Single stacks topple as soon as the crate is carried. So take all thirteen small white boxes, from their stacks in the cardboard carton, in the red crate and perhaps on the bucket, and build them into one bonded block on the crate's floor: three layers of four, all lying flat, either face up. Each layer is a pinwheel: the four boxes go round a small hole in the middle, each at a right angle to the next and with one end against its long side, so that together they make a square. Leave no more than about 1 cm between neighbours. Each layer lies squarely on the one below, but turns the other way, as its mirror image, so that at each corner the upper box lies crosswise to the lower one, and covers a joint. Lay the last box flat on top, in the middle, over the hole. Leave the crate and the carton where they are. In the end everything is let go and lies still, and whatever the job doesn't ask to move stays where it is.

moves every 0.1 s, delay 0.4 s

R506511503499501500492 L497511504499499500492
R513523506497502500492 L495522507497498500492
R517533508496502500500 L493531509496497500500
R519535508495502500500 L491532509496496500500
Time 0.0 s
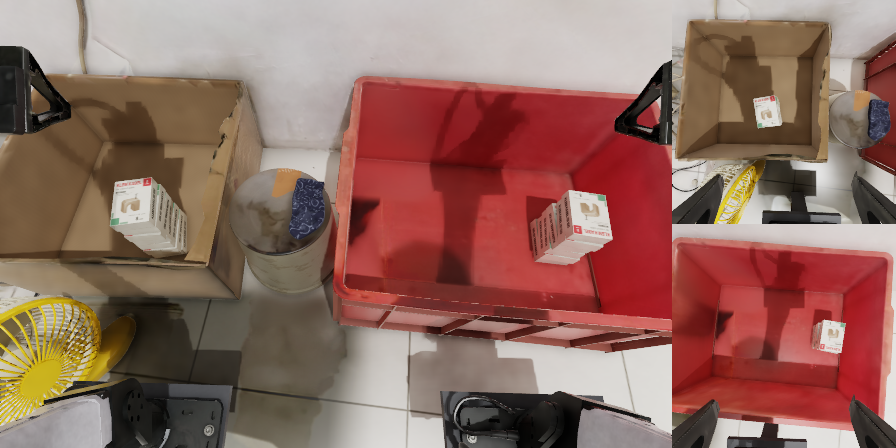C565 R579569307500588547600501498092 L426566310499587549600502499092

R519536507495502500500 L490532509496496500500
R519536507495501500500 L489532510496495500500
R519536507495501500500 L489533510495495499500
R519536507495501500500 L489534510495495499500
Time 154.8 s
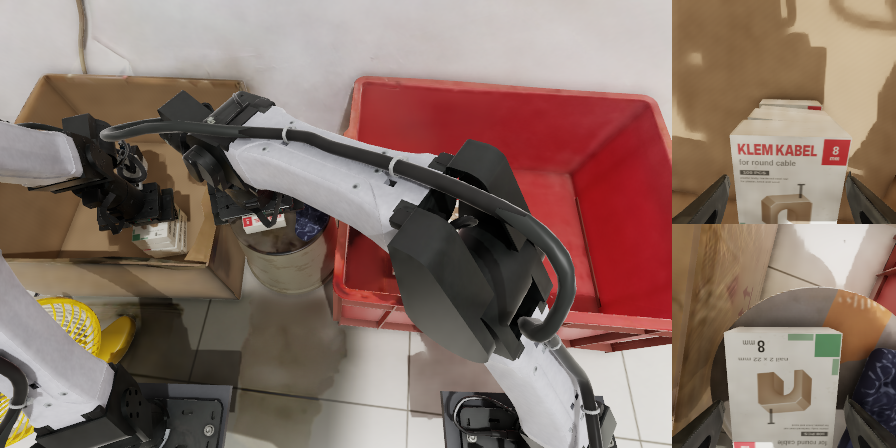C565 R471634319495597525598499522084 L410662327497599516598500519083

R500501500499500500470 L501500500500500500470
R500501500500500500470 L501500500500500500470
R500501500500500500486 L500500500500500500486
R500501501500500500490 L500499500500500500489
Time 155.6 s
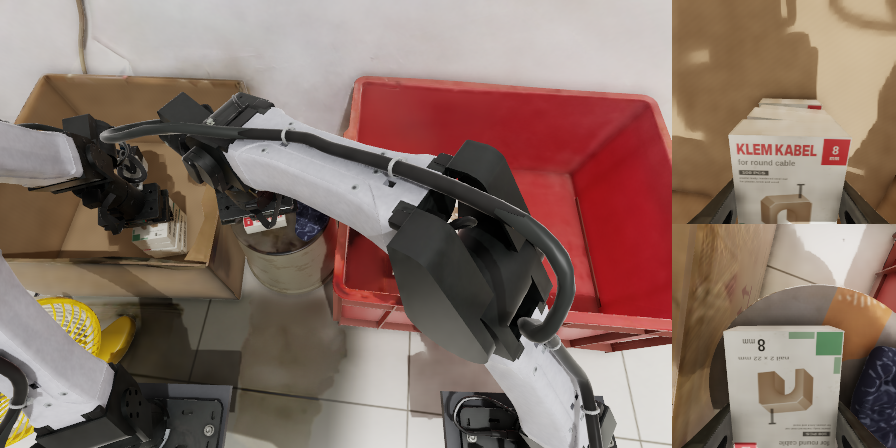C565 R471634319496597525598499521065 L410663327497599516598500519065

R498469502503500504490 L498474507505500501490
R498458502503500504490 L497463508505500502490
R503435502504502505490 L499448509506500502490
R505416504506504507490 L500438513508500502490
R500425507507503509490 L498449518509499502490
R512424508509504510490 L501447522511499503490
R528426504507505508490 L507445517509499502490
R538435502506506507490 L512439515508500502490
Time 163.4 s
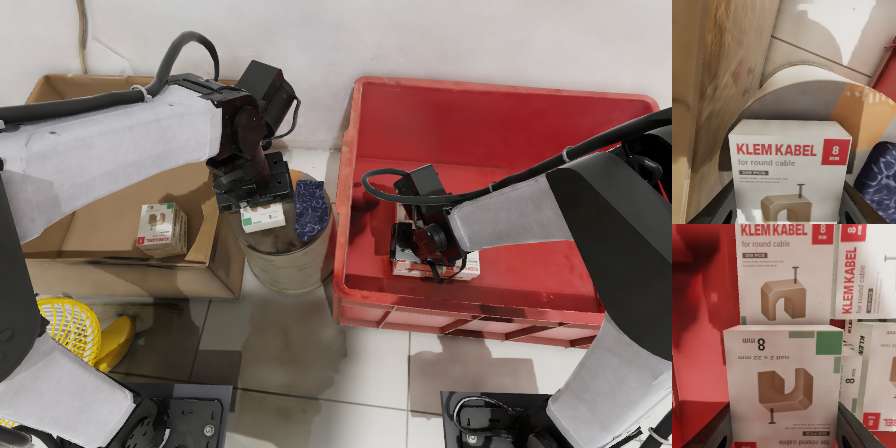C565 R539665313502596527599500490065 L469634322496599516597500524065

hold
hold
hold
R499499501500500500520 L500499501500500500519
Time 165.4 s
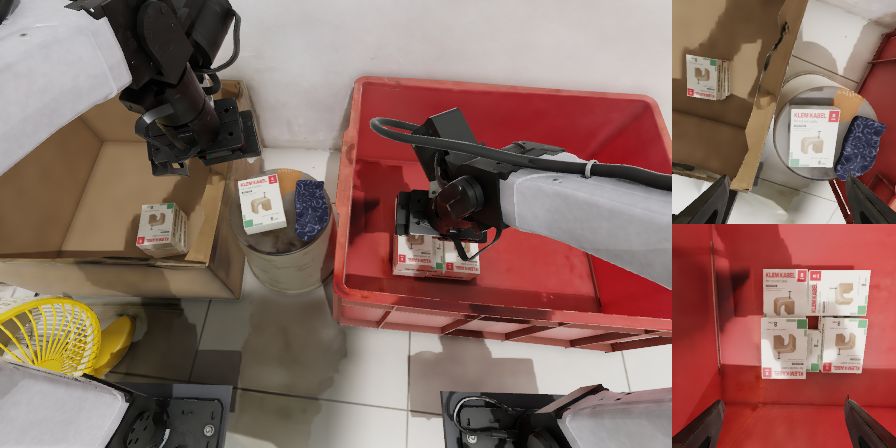C565 R539636313502596527600500492084 L458608323496598518597499525083

R460458508502493502500 L469497503503503500500
R469475507502495502500 L478499501502503500500
R471483505501497501500 L479504500502503500500
R469484503 L477508502502503500500
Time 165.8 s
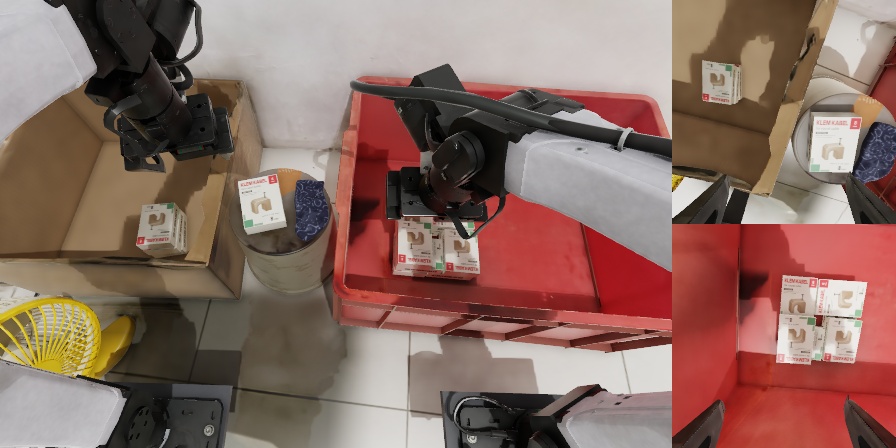C565 R532622314501597525600499499084 L450607324496598518597499524083

R460481505502497501500 L471513501500503500500
R459481506503497501500 L470515501
R461484506503498501500 L472519502499503500500
R461488506503498501500 L473524500498503500500
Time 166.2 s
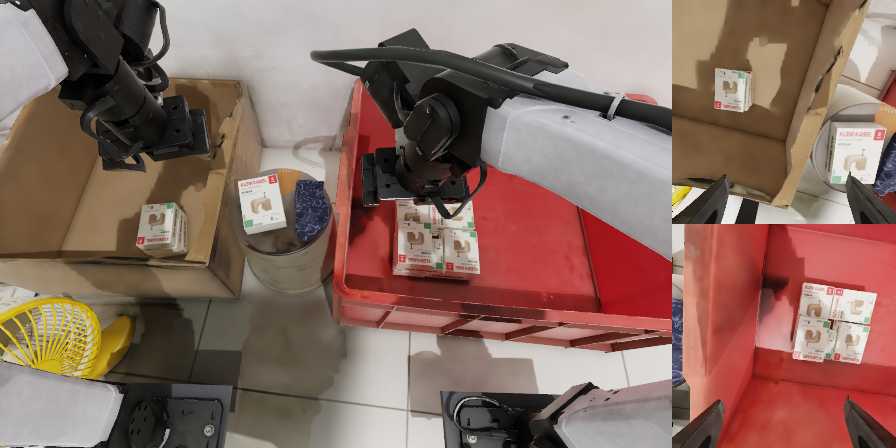C565 R523615315500597524600499505084 L442610325496598518597499523083

R461492505502498500500 L474527500497503500500
R461493505502498500500 L475528499497504500500
R461496505502498500500 L475528500498504500500
R461497504503498501500 L475528500499503500500
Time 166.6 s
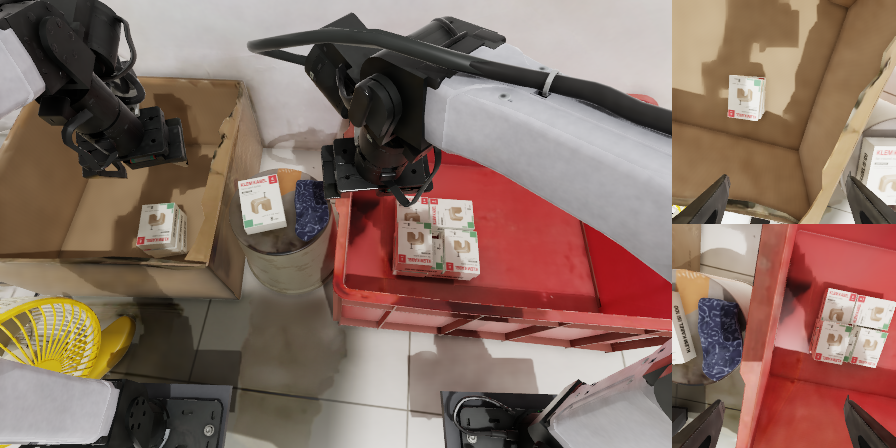C565 R511612316498597524600500510084 L432616326496598518597499523083

R461499504503498501500 L476528499499503500500
R461500503502497500500 L478529499499503500500
R462502503502497500500 L480530499499503500500
R462504503503497500500 L481532499499503499500
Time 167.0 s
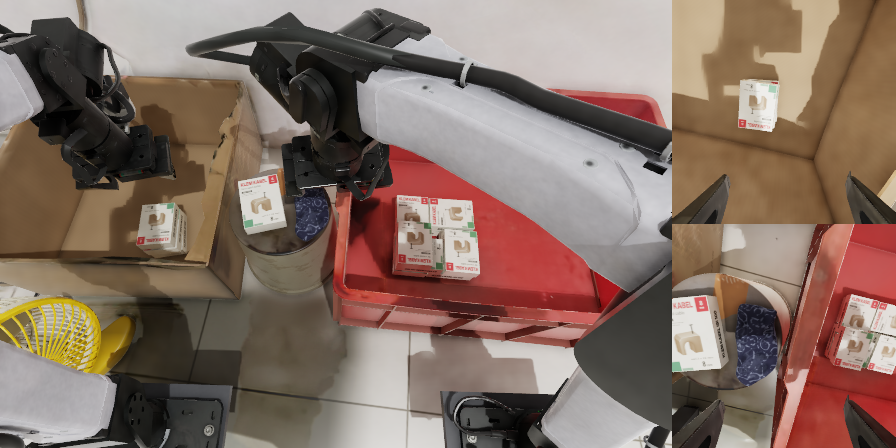C565 R499612317497597523599499513084 L424626327496599516597500522083

R463506503503497500500 L483533498499503499500
R463507502502497500500 L485534498499503499500
R465508502502498500500 L490533497
R469507502502498501500 L494529497
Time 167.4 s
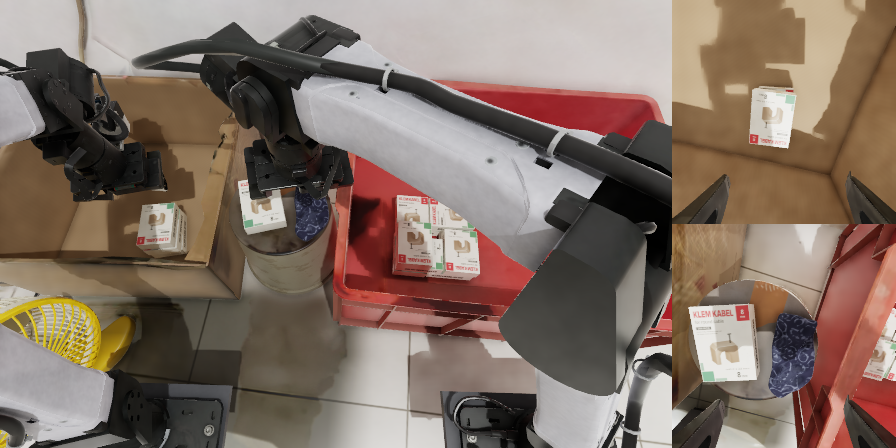C565 R487615318497597523599499517084 L416636328495599517598501521083

R474505501502498501500 L496524497
R484503500 L497519498
R490502499 L498515498
R493501499 L499513498
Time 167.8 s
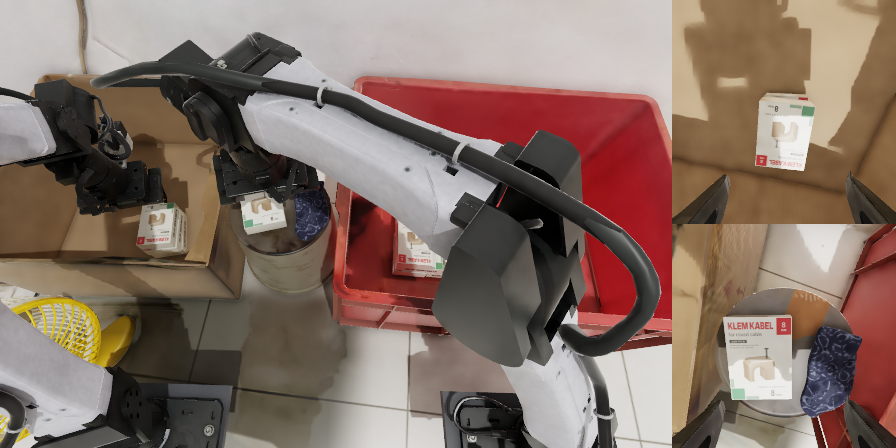C565 R477619319496597522598499520084 L412647328496598517598501520083

R494503498 L499511499
R496505497 L498510499
R497507496 L498509499
R497506496 L499509498
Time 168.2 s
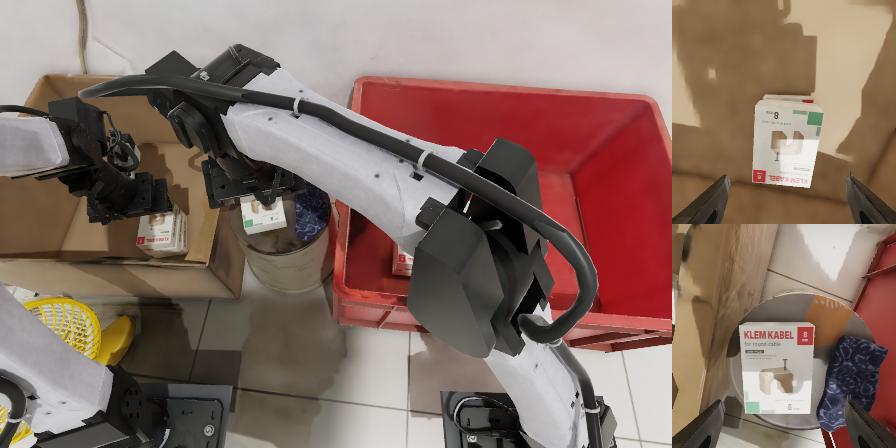C565 R472622320495597523598500522084 L411655327496599516598501519083

R497506496 L499508498
R497504496 L499505498
R497502496 L498503499
R497501496 L498501500
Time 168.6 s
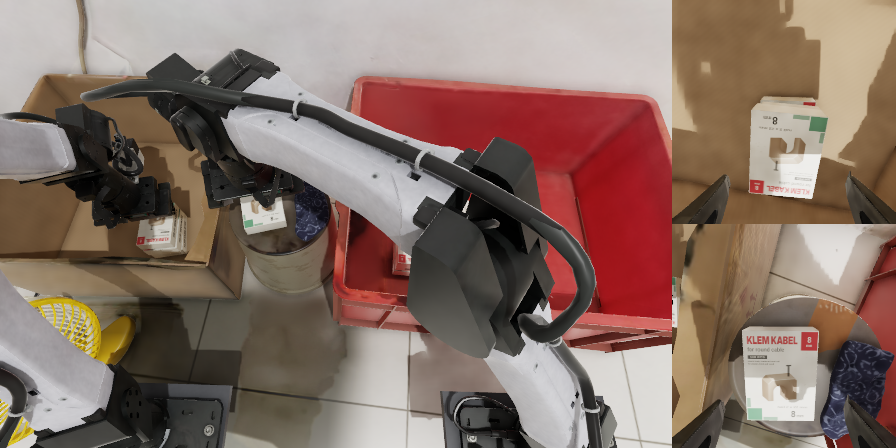C565 R471624320494597523598500522084 L411658328496599516598501519083

R497501496
R497500496
R497500496
R497500496
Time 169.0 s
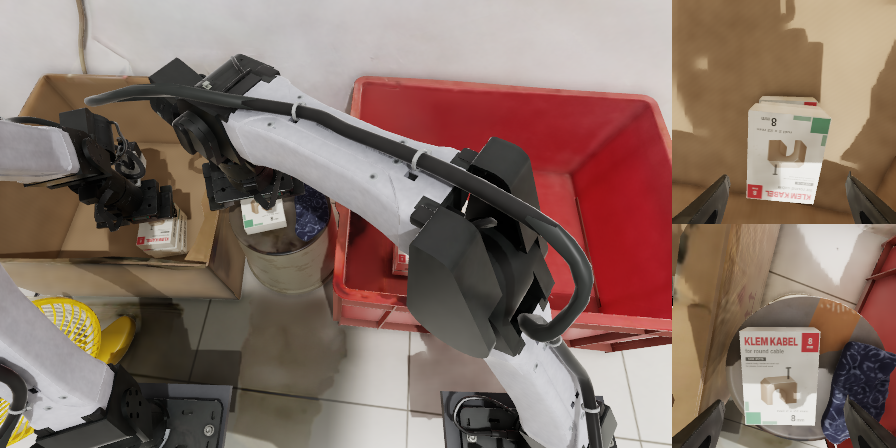C565 R471625320495597523598500522084 L411660327496599516598501519083

R498500498
hold
hold
hold
R501507500 L500507500500502501500
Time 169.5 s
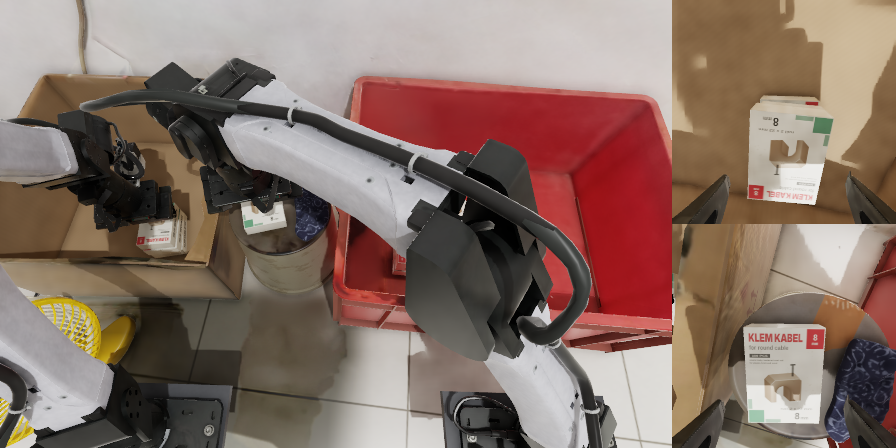C565 R471625319495597523597500522084 L411660327497599516598500519083

R501513500 L500512501500503501500
R503515498 L500516498499504500500
R502510499 L501515495498504500500
R502506499 L501512495498504500500
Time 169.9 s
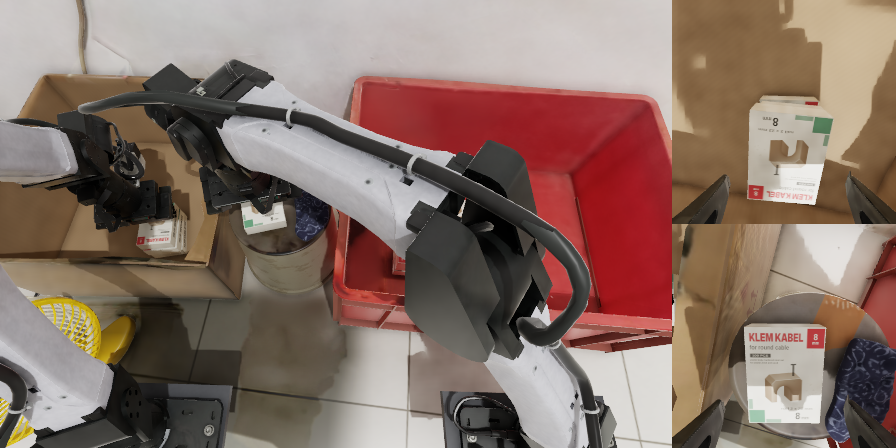C565 R470625319495597524598500522084 L411660327497599516598500518083

R501504500501501500500 L501510496499503500500
R501504500 L501509497499503500500
R500503500 L501509496
R500504500 L501509497499503500500
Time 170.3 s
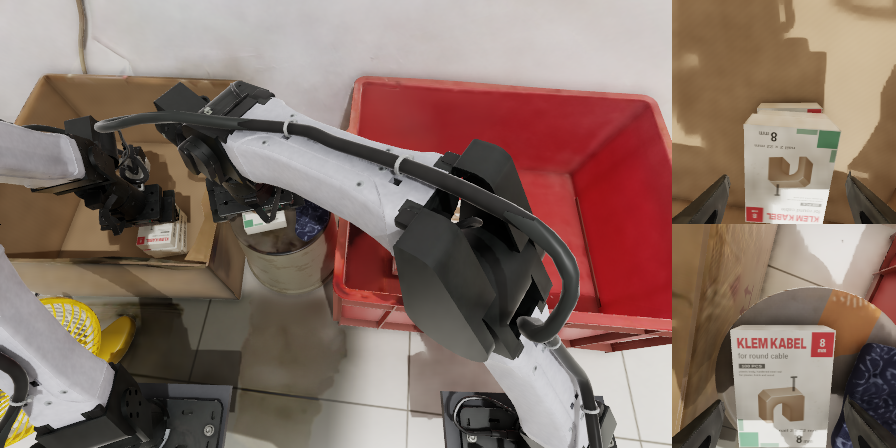C565 R471631319496597524598499522084 L410664328497599516599501515083

R500502499 L501507497
L501504496
R500498499 L501502496
R499498500 L501501497
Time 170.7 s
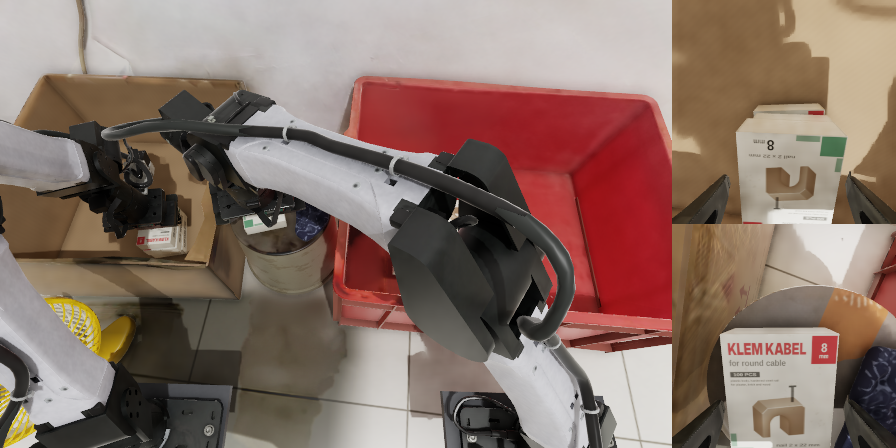C565 R471634319496597524598498521084 L410667328497599516599501512083

R499497500 L501501497
R499497500 L501501498
R499497500 L501501498
R499497500
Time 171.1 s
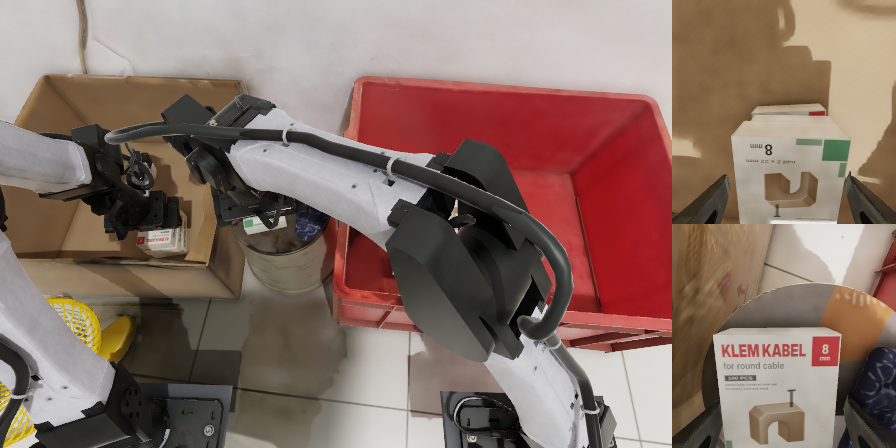C565 R472635319497597524598498521084 L410668328497599516599501511083

R499497500
R499497500
R499497500
R500497500
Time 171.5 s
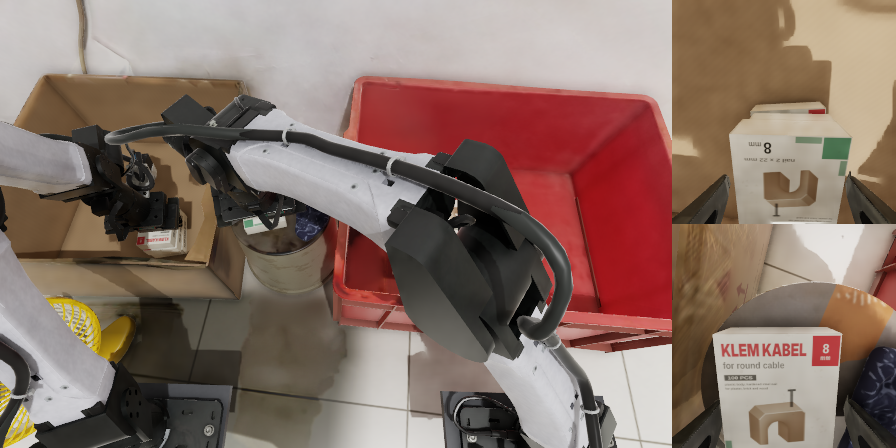C565 R472635319497597524598498521084 L410668327497599516599501511083

R500497500
R500497500500500501470 L500499500500500500470
R500497500500500501470 L500499500500500500470
R500497500500500501486 L500499501500500500486
R500497500500500501490 L500500501500500500489
R500497500500500501490 L500499501500500500489
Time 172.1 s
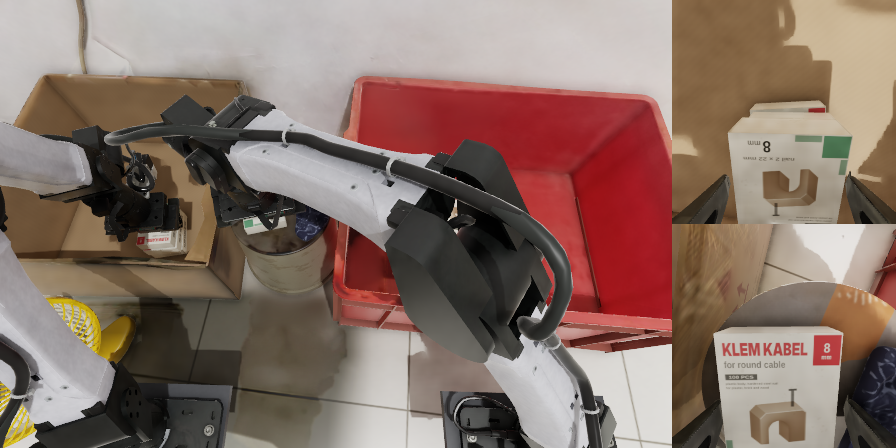C565 R471635319497597524598498521076 L411669327498599516599501511076

R500497500500500501490 L500499501500500500489
R499488501501500502490 L499493505502500500490
R498479502503500504490 L498486509504500501490
R498467502503500504490 L498474509505500501490
R498458501503500504490 L498463509505500501490
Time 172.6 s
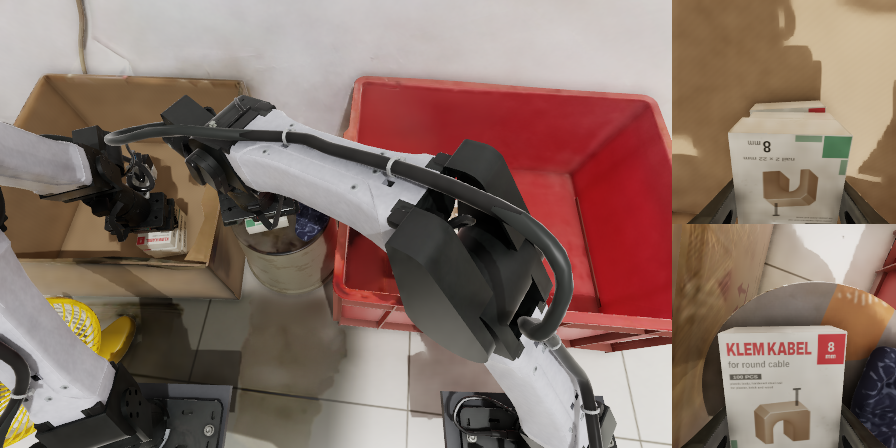C565 R471635319496597524598498521065 L411669327498599516599501511065

R509446501503493503490 L502450510506499501490
R517435502503486503490 L505444512507499502490
R528428501503480503490 L509443513507498502490
R535428503503478503490 L511443514507498502490
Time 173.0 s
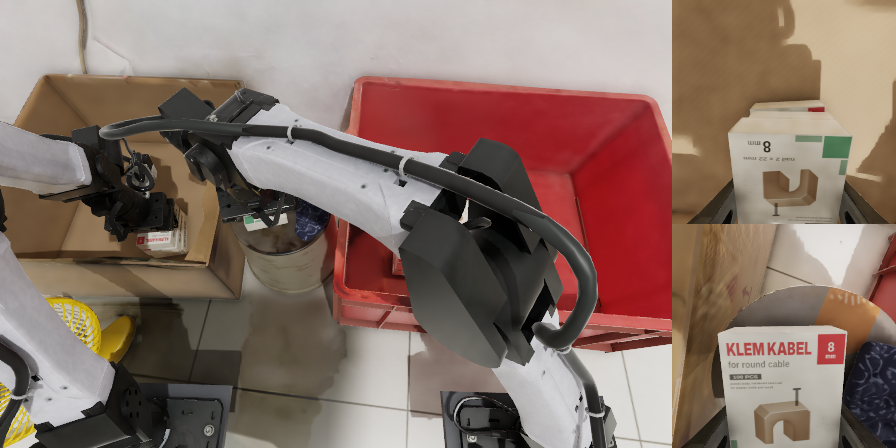C565 R472632319495597525598499521065 L411668327498599516599501511065

R539441503503478502490 L513442515507497502490
R539455501502478500490 L512441515508497502490
R537472498501479498490 L512441515508496503490
R536485496499481497490 L513442514508496503490
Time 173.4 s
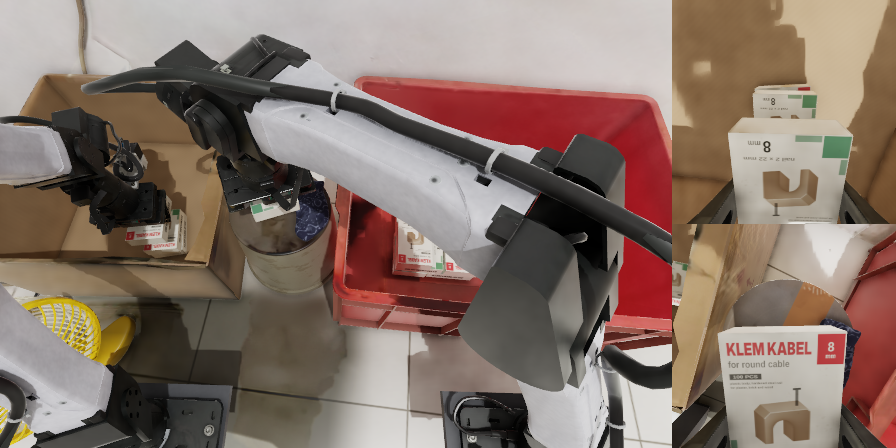C565 R477616316493597524595499530065 L412657324498599514599500511065

R536494496499482497490 L515443513507496503490
R537497496499483498490 L515443511507496503490
R537501496500483498490 L516443511508496503490
R536503498500483499490 L517443510508496503490
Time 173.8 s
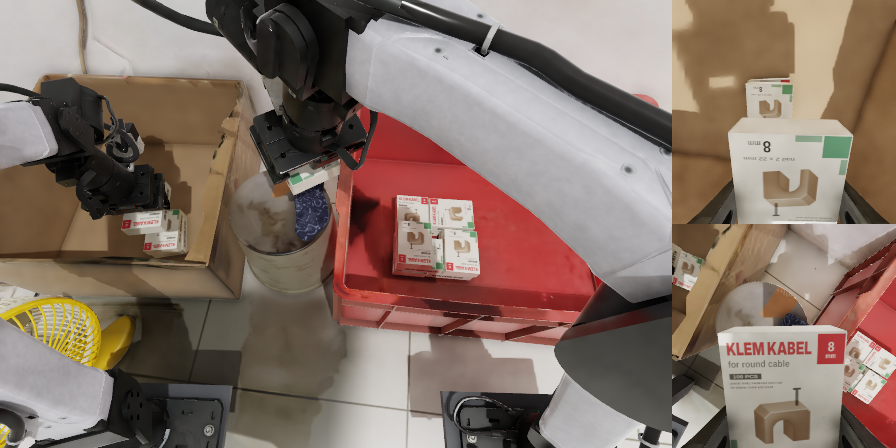C565 R492597317487596526588499547065 L418642324499599514599499512065

R534508497500483499490 L519444509508496503490
R533513498500483499490 L520445508507495503490
R532517497500483499490 L523448507507495503490
R531519498499483499490 L526450506506495502490
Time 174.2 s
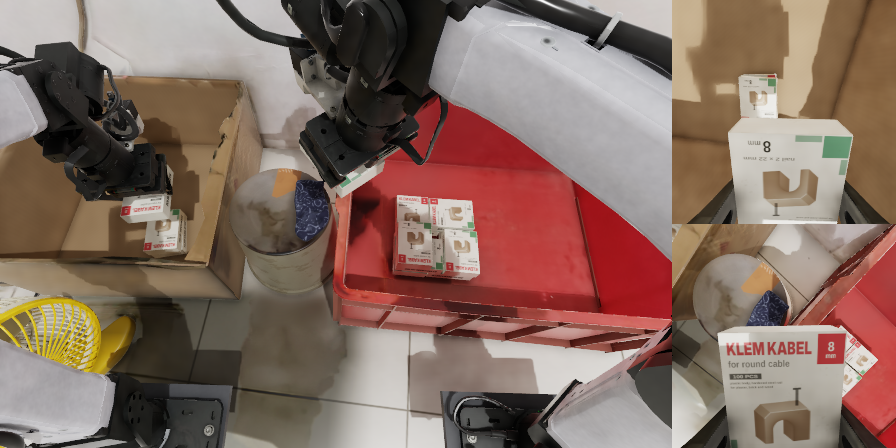C565 R506596315486596524581497559065 L425629324500599514599498514065

R529521498499483499490 L525456505506495502490
R528522498500482499490 L524461505506495502490
R526524497499482499490 L521467505506495502490
R526525498499483499490 L520471504506495502490
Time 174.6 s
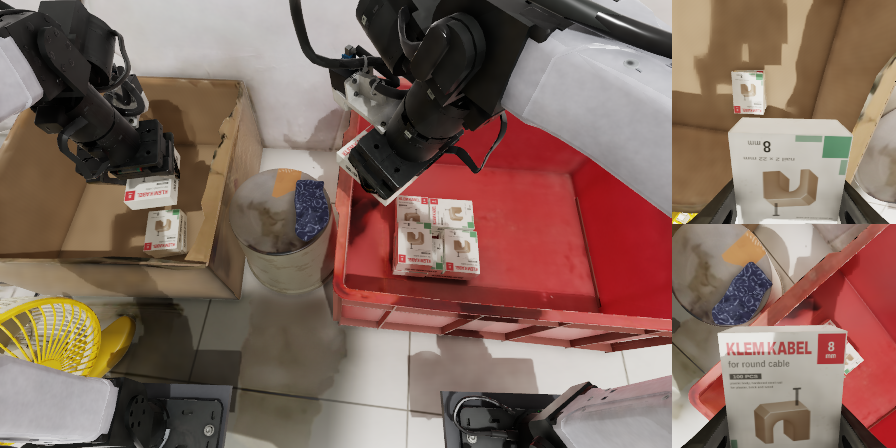C565 R518600315485596522573496568065 L433617324499599513599499515065

R524527499499483500490 L520476504506495502490
R523529498498483500490 L521479503505495502490
R522529497498483500490 L521483503504496502490
R521529497498484500490 L521486503504496502490
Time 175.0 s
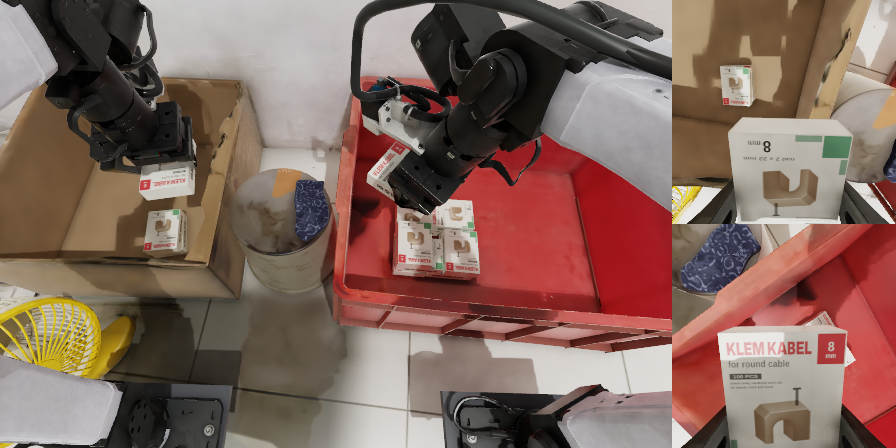C565 R529608314484597520564495577065 L442610323499599513599499516065

R521530497498484500490 L520492503503496503490
R520531497498484500490 L520497503502496503490
R520532497497484500490 L519501503502496503490
R520535496496484500490 L519502503502496502490
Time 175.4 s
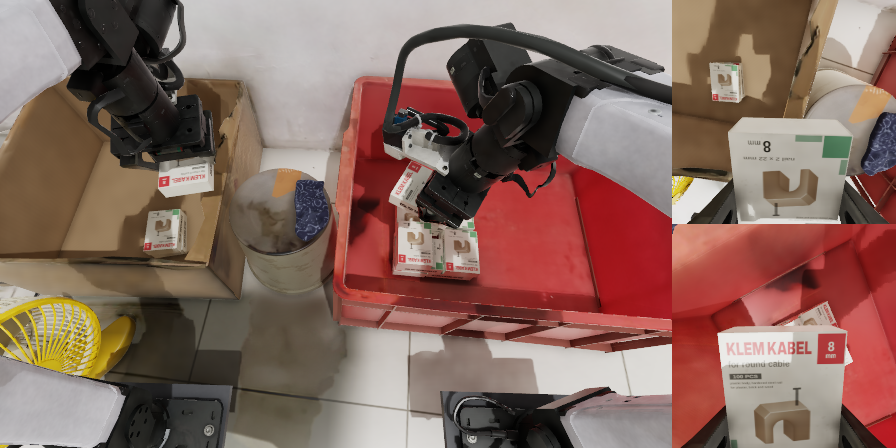C565 R537618314484597517554495584065 L450607323499599514598499518065

R520538496495484500490 L518504503503496502490
R521541494495484500490 L518507504503496502490
R521541494495484501490 L516512502502496503490
R521540493495484501490 L514516499501496503490
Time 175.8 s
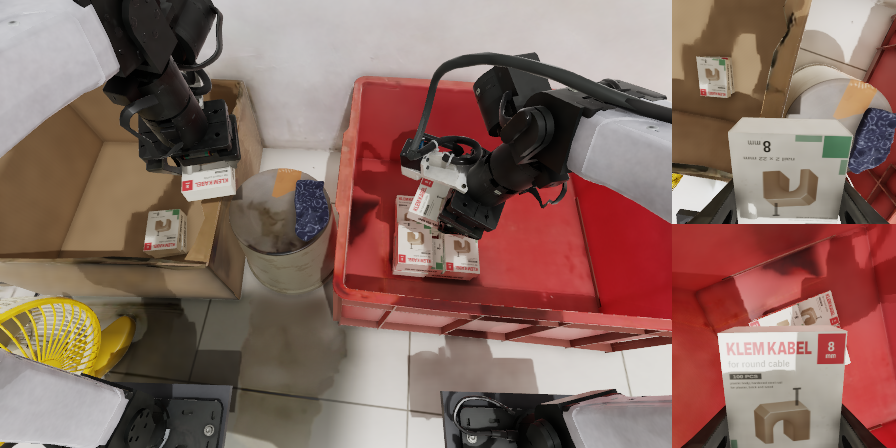C565 R545626314484597516543493590065 L457609322498599512598500519065

R520540493496483501490 L512519498501496503490
R520540493496483502490 L512519498501496503490
R519538492496484502490 L511518498501497503490
R516535492496485502490 L509516498500497503490
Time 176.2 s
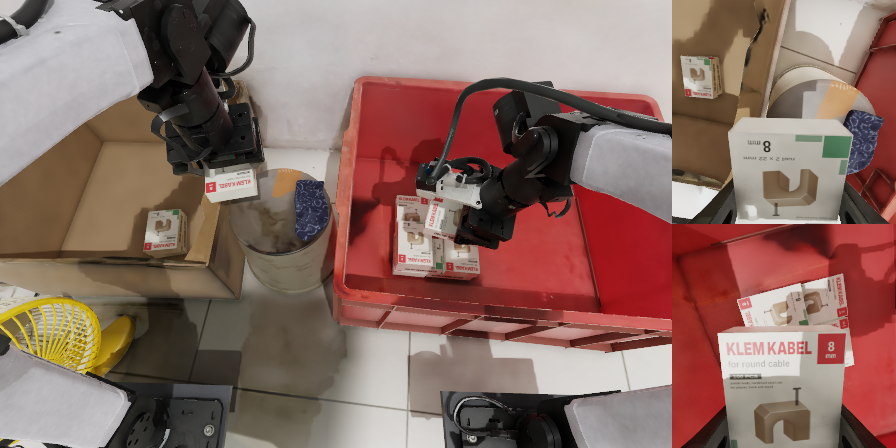C565 R553636314484598513532493594065 L464611323499599514598499520065

R512530492496486502490 L506513498500497503490
R506527493496490503490 L502513499501497503490
R501525494496493503490 L500514500502498503490
R498523494496496503490 L498514499501498503490
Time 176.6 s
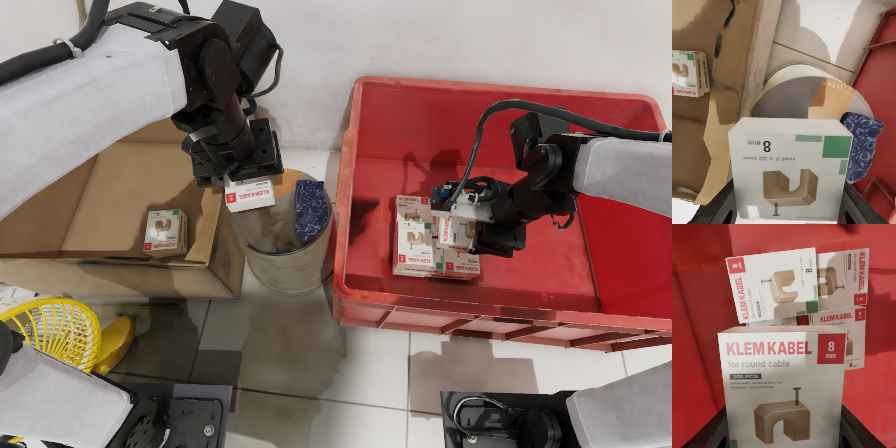C565 R560645313484598511522493597065 L468617322498599514598498521065

R498521493496497503490 L498512499501499504490
R498520493495498503490 L499510500501499504490
R498519493495498503490 L499510500501499503490
R498520493495499503490 L498510500501499503490
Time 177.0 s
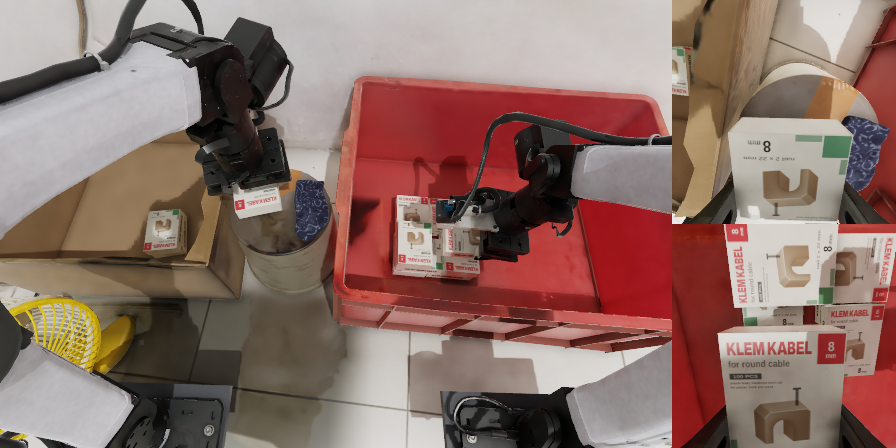C565 R564652313483598509512493599065 L470622322498599514597498523065

R498519493496499503490 L498509499501499503490
R498516492495499503490 L498506500501499503490
R498513492495499503490 L498503500501499503490
R498511493496499503490 L499502501501499503490
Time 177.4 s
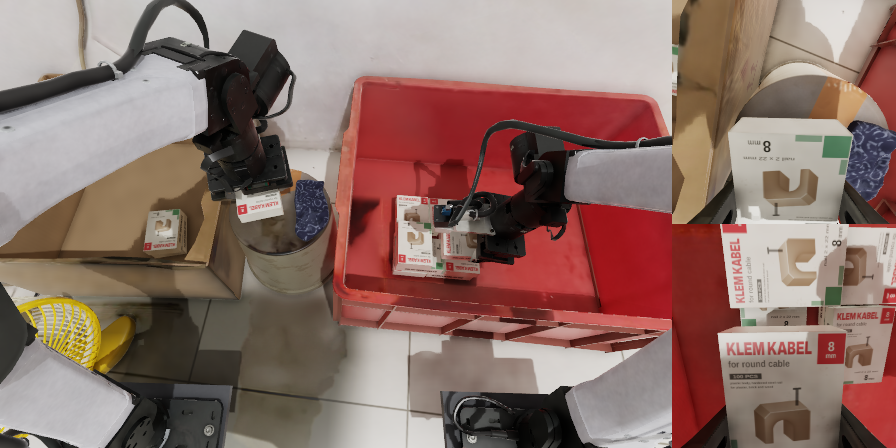C565 R564655313483598509511493599065 L470625322498599514597499523065

R498511493496499503490 L499501501501499503490
R498511493495499503490 L499501501501500503490
R498510494496499503490 L499500501502500503490
R498508496497499503490
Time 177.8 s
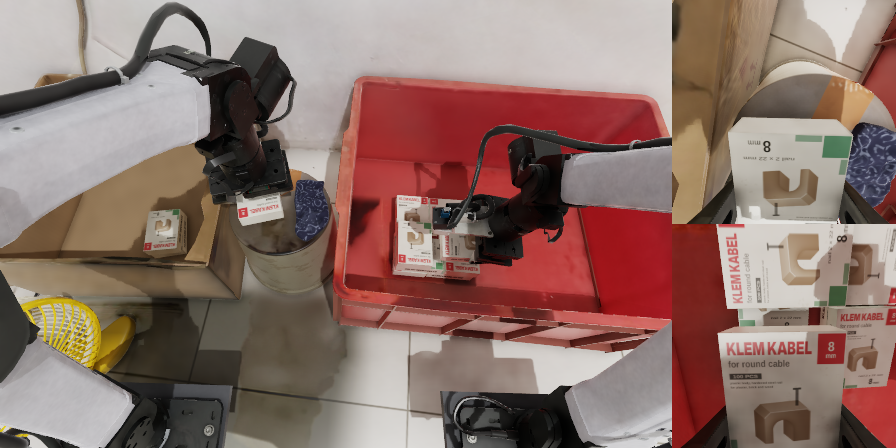C565 R564657313483598509511493599065 L470627322498599514597499524065

R499503499
hold
hold
hold
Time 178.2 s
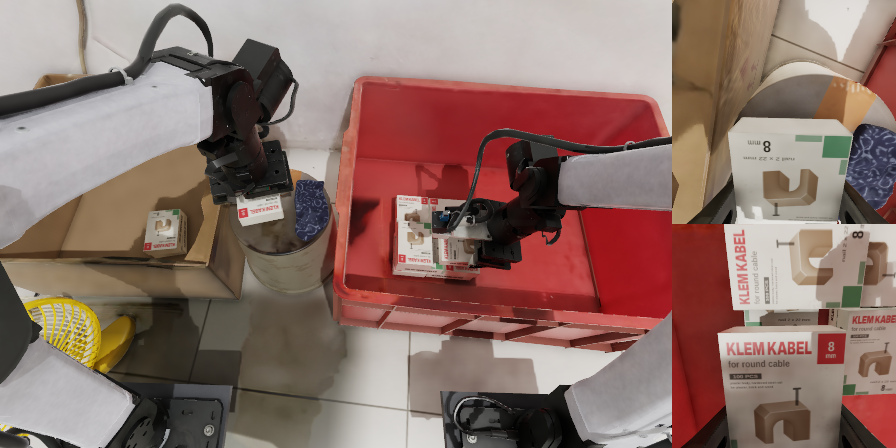C565 R563659312482598506511496599065 L470627322496599514597500523065

hold
R500499502
R500499502
R501499502
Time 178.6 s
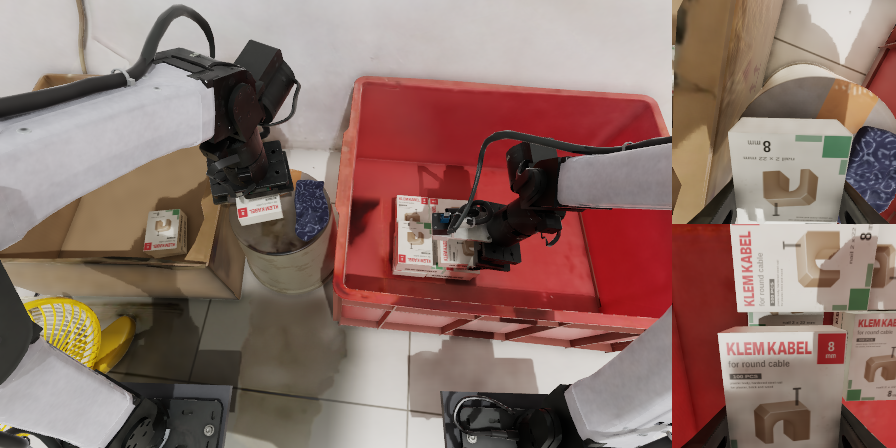C565 R563660311480598505510497599065 L469627322495599515597502524065

R500499502
R500499502
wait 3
R502507500 L500504500499500499490
R502513500500500499490 L500507499498500499490
R503517498 L500509499497500499490
R503516496498500498490 L500510499496500499490
R503513494 L501510499496500498490
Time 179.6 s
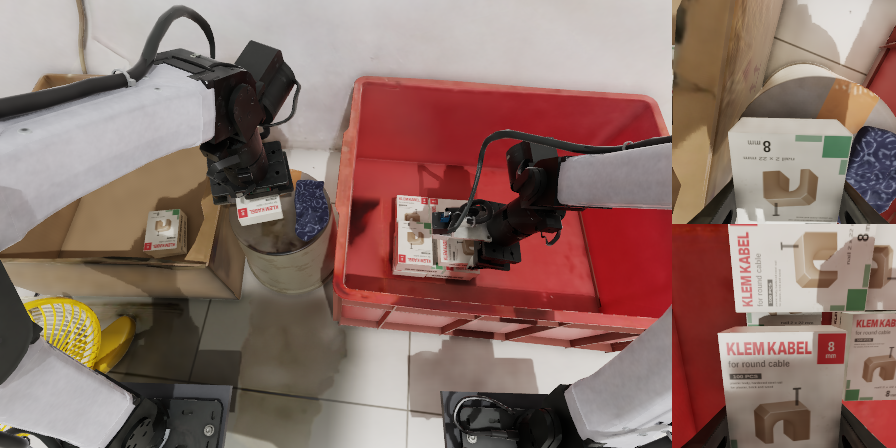C565 R563660312480598505510497599065 L469627322495599515597502524065

R501510494498500499490 L501511498496500498490
R499507495499500500490 L502511498497500498490
R498507495499500502490 L501513498496500498490
R496507495 L500514498495500498490
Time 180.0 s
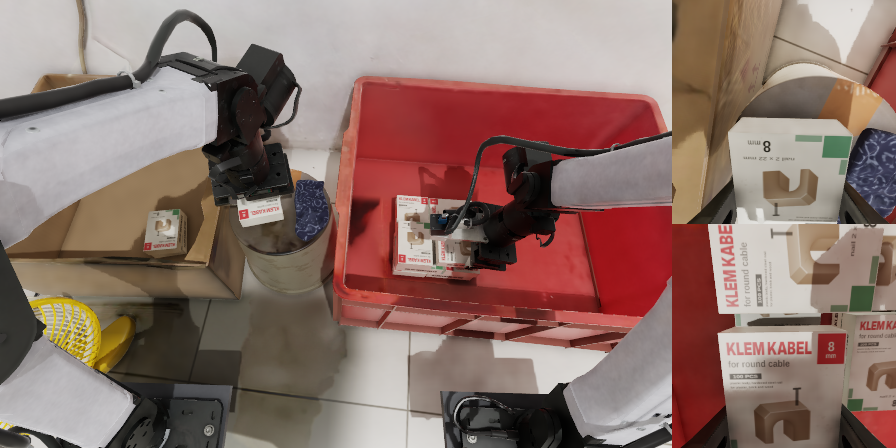C565 R563664312480598506510496599065 L470629322495599514597502524065

R495506494499500503490 L500512498495500498490
R496505494 L500509498496500499490
R497504493 L499506499
R498504492 L498505500
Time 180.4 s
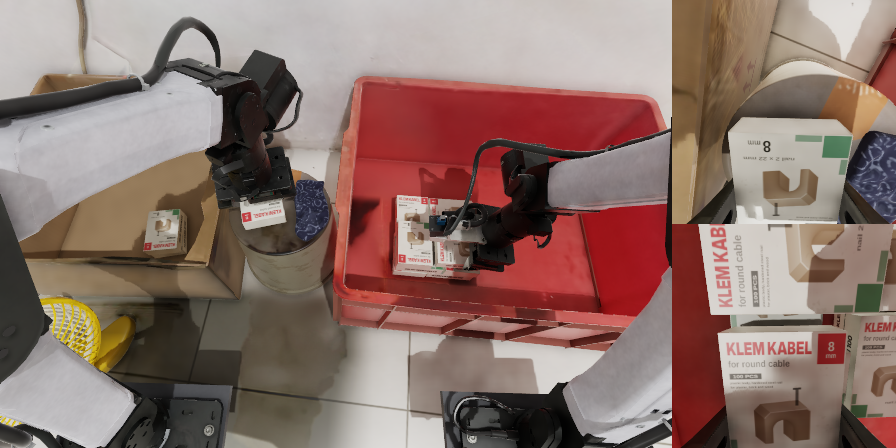C565 R563665313480598506510496599065 L470631322496599513597501523065

R498504491 L498504500
R498504491 L499504500
R499504492 L499503500
R499503495
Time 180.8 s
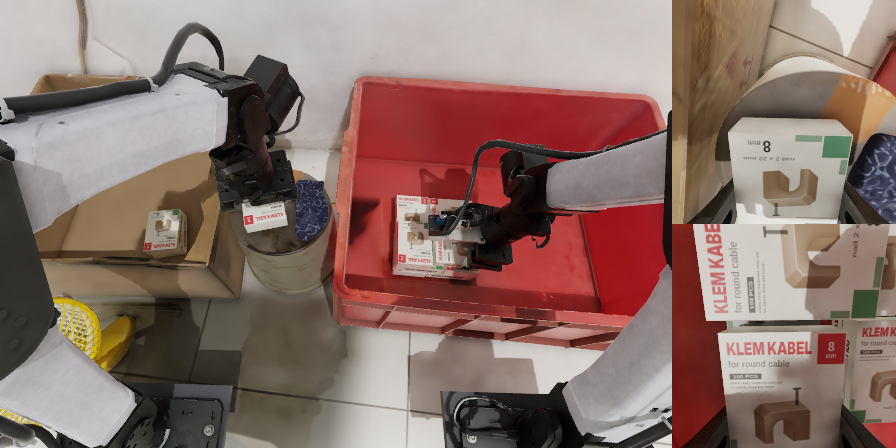C565 R562666313479597507510496599065 L471633321496599511597501523065

R500501497
R500500499
hold
hold
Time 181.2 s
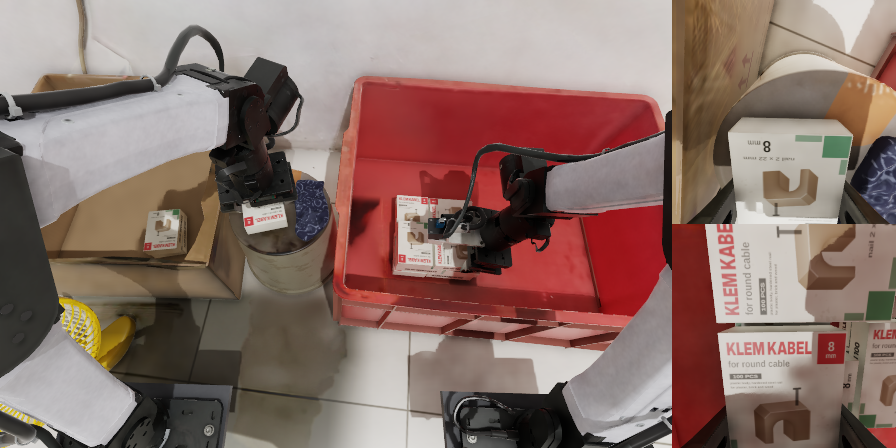C565 R562666312478597505510497599065 L470634321496600509597501524065

hold
R500499501501500500520 L500499502501500499519
R500498502501500500520 L500498502501500499519
R500491507504500500513 L501490504504500498513
R500483512507500500500 L503481505507500497500
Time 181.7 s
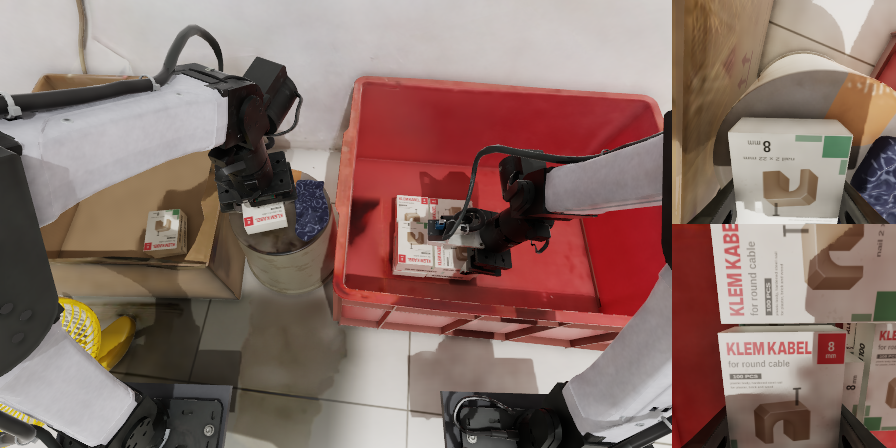C565 R562667311478597505510497599065 L470634321497600509597501524065

R500472513507500500500 L503469504507500497500
R500461513507500500500 L503457504508500497500
R500455511506500500500 L500440504508501497500
R501453512507500500500 L498426506509502497500
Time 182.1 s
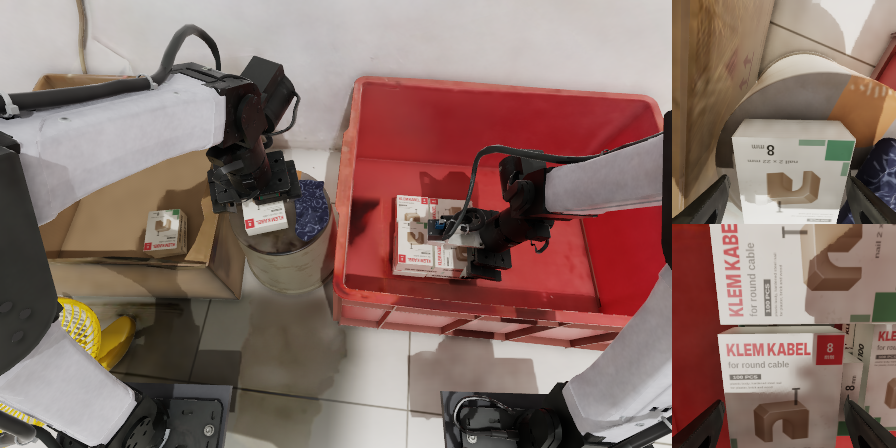C565 R562667311477597505510497599084 L470634321497600509597501524083

R487446515507507500500 L487423509510502498500
R473439516506514501500 L477427509510503498500
R466441517506518501500 L474447508508503499500
R467447517505520502500 L477464506507504499500
